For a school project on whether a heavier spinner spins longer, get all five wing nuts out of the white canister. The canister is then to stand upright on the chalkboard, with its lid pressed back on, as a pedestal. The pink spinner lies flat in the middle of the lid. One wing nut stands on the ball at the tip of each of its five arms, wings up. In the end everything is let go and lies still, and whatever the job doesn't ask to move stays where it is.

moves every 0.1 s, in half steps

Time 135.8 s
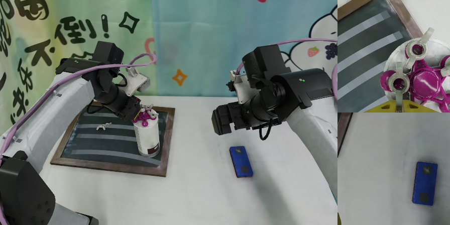C549 R540620343490589544598500522090 L474633363528589536579500438004

L491494509504494501500
L491492508505494503500
L491492508505494503500
L491494508504494501500
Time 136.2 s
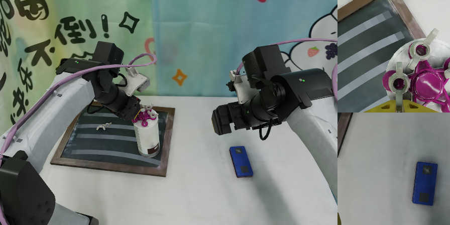C549 R540620343490589544598500522090 L473633364527589537579501439004

L495494505504494501500
L497494505
L498494502
L498494500
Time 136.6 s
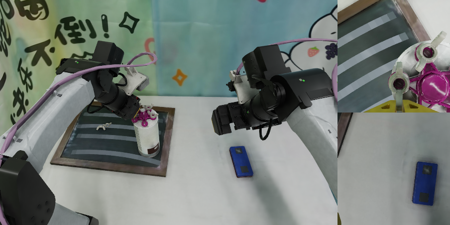C549 R540620343490589544598500522090 L473633365526589538581502441004

L500494498
L500494498
hold
hold
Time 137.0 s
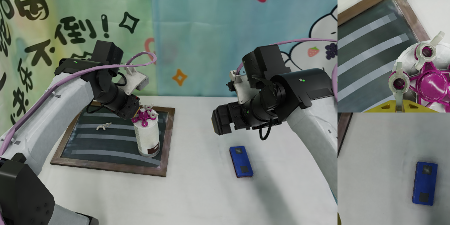C549 R540620343490589544598500522090 L473632365526588539581502441004

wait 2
L500504500
L502508500
L502508500
L502508500
L502506498
L502506498
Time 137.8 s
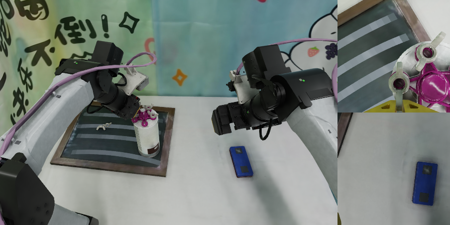C549 R540620343490589544598500522090 L473632365526588539581502441004

L500506498498502500514
L500502500498502500511
L502502500500502500506
hold
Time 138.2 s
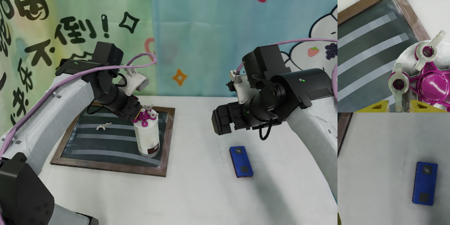C549 R540620343490589544598500522090 L473633365526589539581502441015

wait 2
L497488496
L493476493
L490456489
L490436485
L463456498506492497531
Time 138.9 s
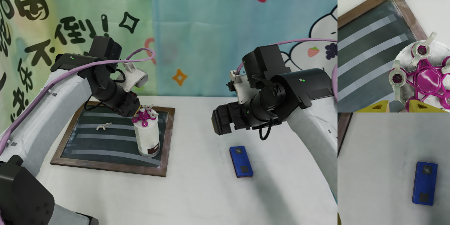C549 R540620343490589544598500522090 L472629364526588539580503440015

L436488506509482494531
L437510508507482495517
L442528516511484494500
L450532528519484493500
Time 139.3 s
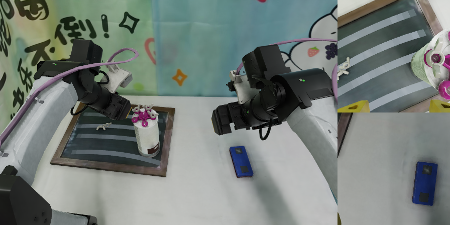C549 R540620343490589544598500522090 L461630364522586545587504450046

L439540536523480492500
L457520533521486493500
L460518541525486494500
L460522543527484492500
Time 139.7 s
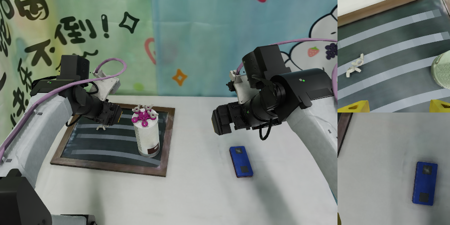C549 R540620343490589544598500522090 L453638367519583553591505459046

L446540541529478491500
L459522535523482492500
L464520540527482494500
L463522545531480493500
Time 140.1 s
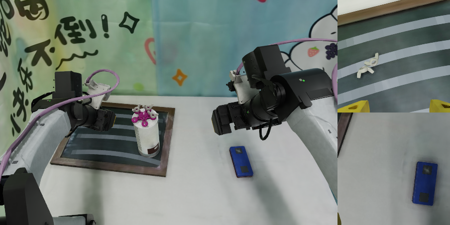C549 R540620343490589544598500522090 L446646370515578561595506469046

L450542543531476491500
L461526537523480492500
L464522542527480492500
L467532544531478491500
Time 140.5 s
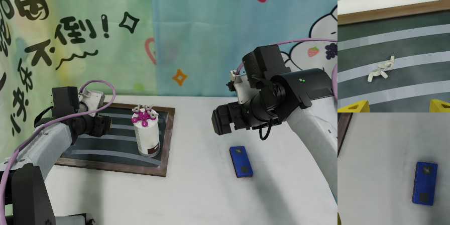C549 R540620343490589544598500522090 L440654373510571569598506479046

L459554537527474492500
L467542532521480493500
L472520537526480496500
L476508536528480497500
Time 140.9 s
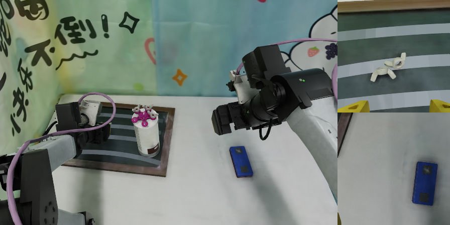C549 R540620343490589544598500522090 L437664375507567574599503488046

L478516528524482498500
L480518524518482497500
L481510523518484499500
L483504521516486499500
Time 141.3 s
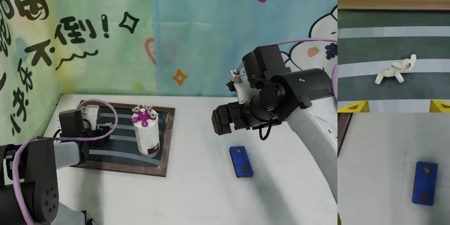C549 R540620343490589544598500522090 L435669376503562578600502495046

L484504517514488500500
L488506516512490498500
L488510514510490498500
L490512512510490498500
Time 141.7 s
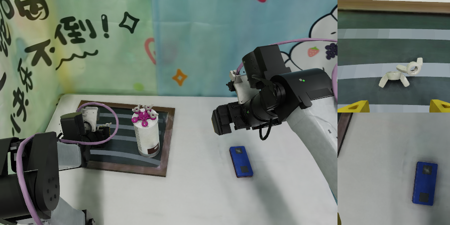C549 R540620343490589544598500522090 L434671377501559581600501498046

L491508509508492499500
L493500509506494499500
L493494509506494501500
L493496509504496501500
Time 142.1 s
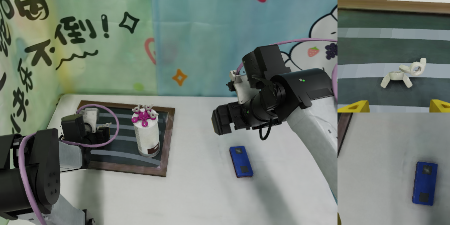C549 R540620343490589544598500522090 L434671378500557582600501500046

L495498507
L497500505
L497500505
hold
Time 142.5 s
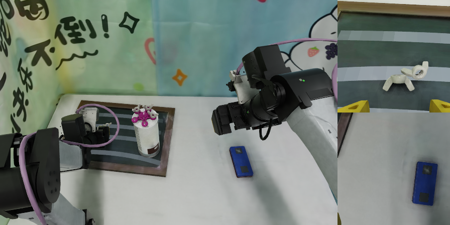C549 R540620343490589544598500522090 L433671378498557582600501501046

hold
hold
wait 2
L500512514
L500524524500502500500
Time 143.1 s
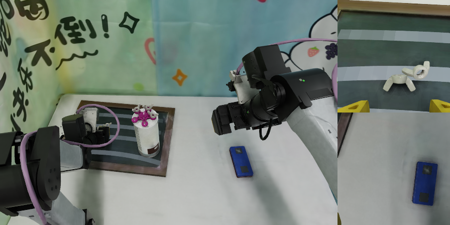C549 R540620343490589544598500522090 L433673379498557582600501501046

L500522524
L499508531
L500494535510502500500
L500496536510504500500
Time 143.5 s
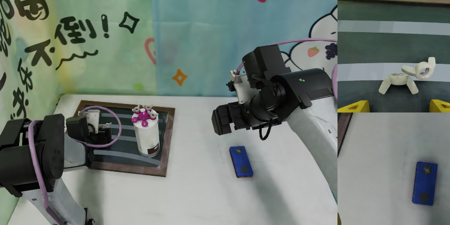C549 R540620343490589544598500522090 L433678381499559581600501501046

L499500529508502501500
L500496524506504501500
L500494524506504501500
L502496524506504499500
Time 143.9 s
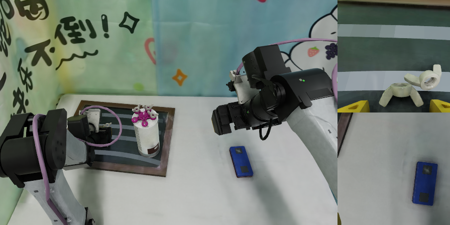C549 R540620343490589544598500522090 L433679384499558582600501501046

L502502524
L503500518
L504500512
L505500503
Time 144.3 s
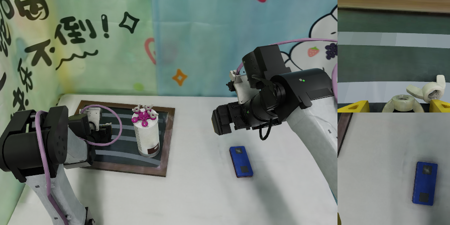C549 R540620343490589544598500522090 L433679386499556583600501501046

L505502503
L505502503
L505502503
L505502503
hold
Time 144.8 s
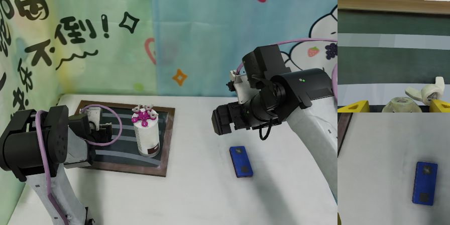C549 R540620343490589544598500522090 L433679387500556583600501500046

hold
hold
hold
hold
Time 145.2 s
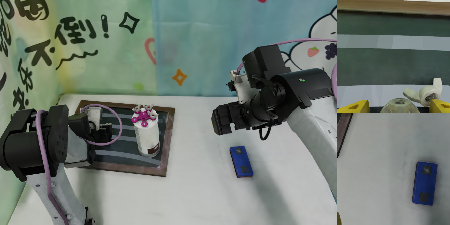C549 R540620343490589544598500522090 L433679387500556583600500499046

hold
L500502498498500502495
L500502498498500502495
L500502498498498500494
L500500498498498500494
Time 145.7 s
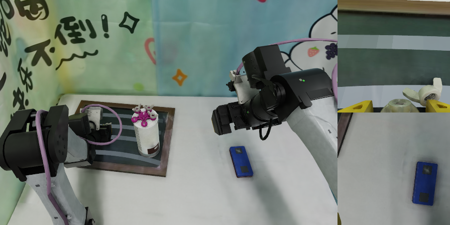C549 R540620343490589544598500522090 L433679387500556583600501499039

L500500498498498500494
L499502496498498500494
L499500496498498500494
L499502496498500500494
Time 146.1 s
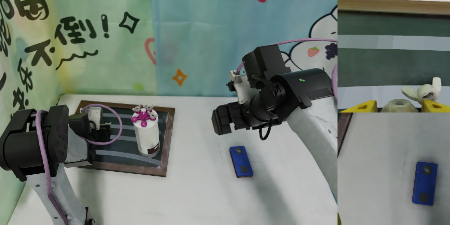C549 R540620343490589544598500522090 L433679387500556583600501499034

L499502496498500500495
L499502496500500500495
L501490496489496498507
L503480493479492495500
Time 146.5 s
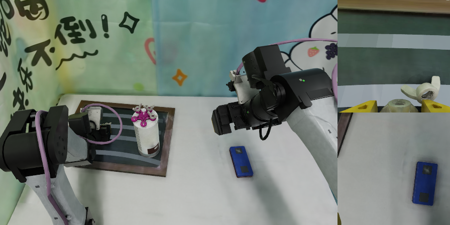C549 R540620343490589544598500522090 L433679387500557582600501499034

L505474493466490491500
L502472498460486490500
L501480494456482489500
L505494481450480490500
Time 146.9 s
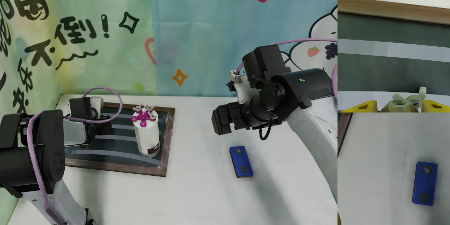C549 R540620343490589544598500522090 L436674388500572570600497504034

L510502472445480489500
L509500470445480489500
L510498472447480488500
L509508470447480488500
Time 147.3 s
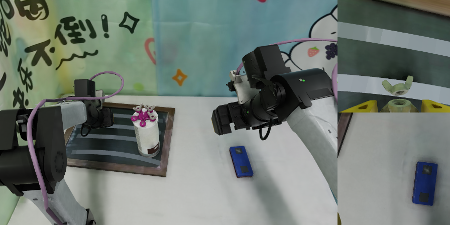C549 R540620343490589544598500522090 L438670387500586551599493512034

L513520466443480489500
L515520465443480489500
L517516467444480491500
L517514469446480491500
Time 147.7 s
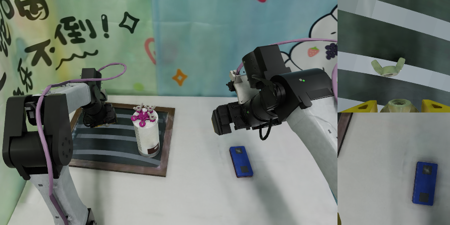C549 R540620343490589544598500522090 L441671384502595531598492520034

L517516467446480491500
L517518465446480491500
L518520463443480489500
L522520462443480489500
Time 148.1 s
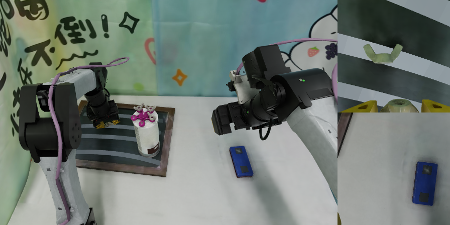C549 R540620343490589544598500522090 L444673382504600505595495530034

L523520464443480487500
L522522462443480487500
L519522465443480487500
L516522463445480487500
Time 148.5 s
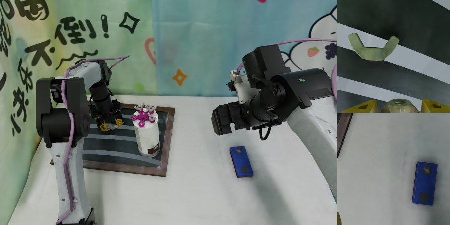C549 R540620343490589544598500522090 L446676381509598482592498538034

L511516466456484489500
L507514466466488491500
L505514471474490492500
L505518479479490493500
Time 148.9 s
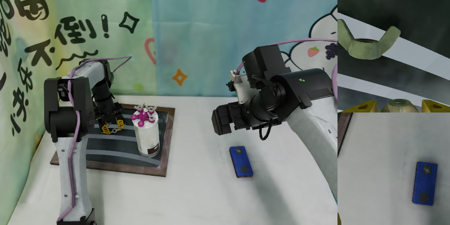C549 R540620343490589544598500522090 L448678378513594469591501541034

L504518485483492495500
L500514488485492496500
L500510488489494498500
L498506490491494497500
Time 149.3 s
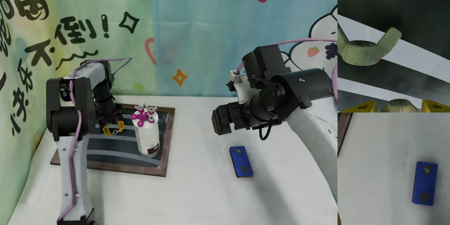C549 R540620343490589544598500522090 L448679377514593467591501542034

L498508490491494497500
L498508490491494497500
L499508492491494497500
L497506494494496499500
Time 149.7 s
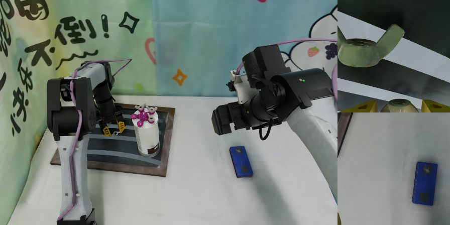C549 R540620343490589544598500522090 L449680376516592464590502543034

L496502499
hold
hold
hold
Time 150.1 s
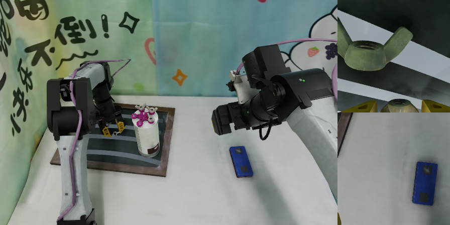C549 R540620343490589544598500522090 L448680376516592463590502544034

hold
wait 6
L500500500500500500514
L500500500500500500513
L500500500500500500507
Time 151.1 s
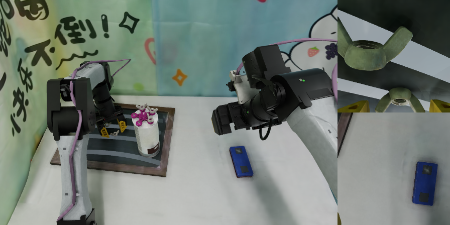C549 R540620343490589544598500522090 L448680376516592463590502544046

hold
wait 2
L498486498504506499500
L495470497510514496500
L495468497517526495500
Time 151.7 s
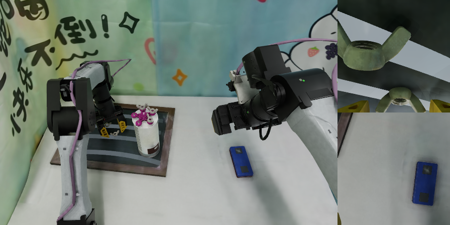C549 R540620343490589544598500522090 L448680376516592463591501542046

L493464497525538492500
L492464499533544491500
L489468508539548492500
L488474512541550491500
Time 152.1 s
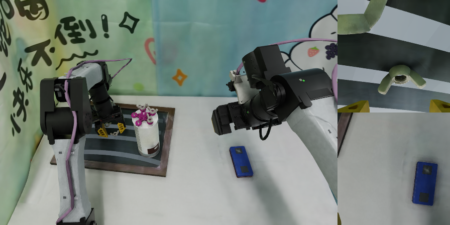C549 R540620343490589544598500522090 L448676374515594469597492525046

L486478514541552493500
L484480517543552493495
L484480517543552493495
L483478519545552493494
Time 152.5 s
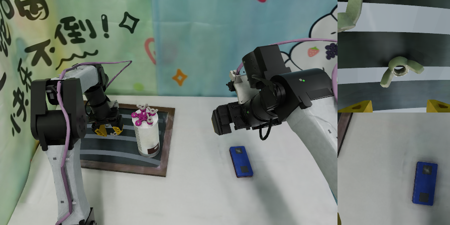C549 R540620343490589544598500522090 L447675373515597479599485502041

L485478521545554493494
L487480520545554493494
L489482520547554490494
L491482520547554488494
